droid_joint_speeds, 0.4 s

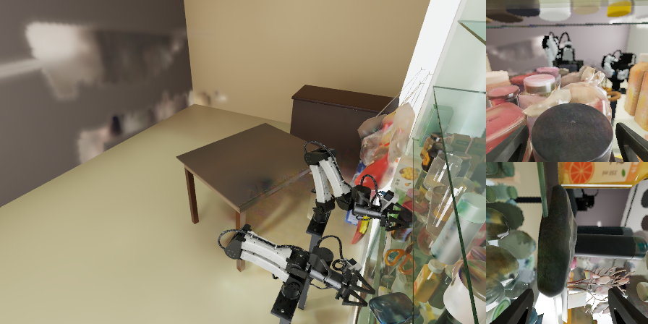R joints 3 12 5 3 6 -90, 253 -235 296, 100 -6 -8, 8 0 100, 72. L joints -28 64 19 53 -28 4, 338 137 370, 99 0 12, 0 -100 -1, 87. Camera 129 -884 1160, -39 74 -54, 89 46 0

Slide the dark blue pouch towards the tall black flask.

[-0.07, 0.45, -0.18, 0.62, -0.08, 0.00, 0.23, 0.01, 0.00, 0.00, -0.03, 0.03, 0.00, 0.07]
